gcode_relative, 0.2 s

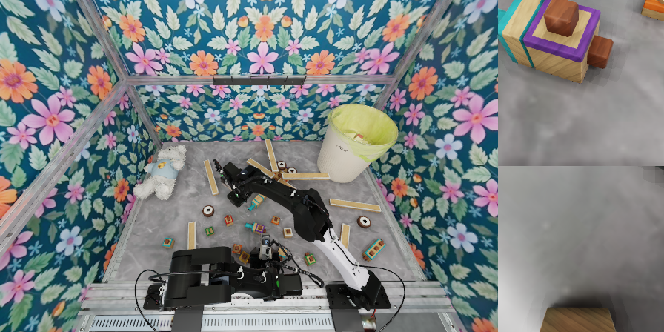R 364 108 27, 15 17 -97, 74 -68 -1, 31. L 149 3 17, 78 1 -63, 0 -100 -1, 56. Camera -46 62 799, 62 0 -78, 0 -100 0

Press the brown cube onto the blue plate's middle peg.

T1 G91 G1 X0.8 Y0.0 Z10.3 A0.3 B0.0 C-0.5 S0.0
T2 G91 G1 X0.0 Y0.0 Z0.0 A0.0 B0.0 C0.0 S57.5
